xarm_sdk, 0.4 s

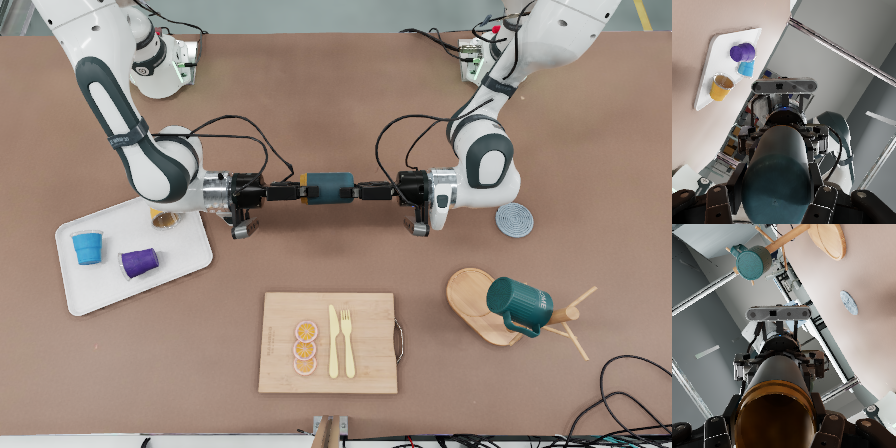R 502 -19 273, -2 100 0, -50 -1 -87, 60. L 504 38 271, 2 -100 -1, 50 0 87, 56. Camera 861 28 1042, -34 -1 -94, 0 100 -1
right.set_servo_cartesian([501.8, -18.8, 272.9, -90.0, 29.9, 0.9])
right.set_gripper_position(565)
left.set_servo_cartesian([504.4, 37.8, 271.2, 90.7, 29.9, 1.7])
left.set_gripper_position(532)

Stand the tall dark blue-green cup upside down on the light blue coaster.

right.set_servo_cartesian([500.7, -19.7, 270.9, -90.0, 29.9, 0.9])
right.set_gripper_position(850)
left.set_servo_cartesian([503.7, 36.7, 273.1, 90.6, 29.6, 1.5])
left.set_gripper_position(154)
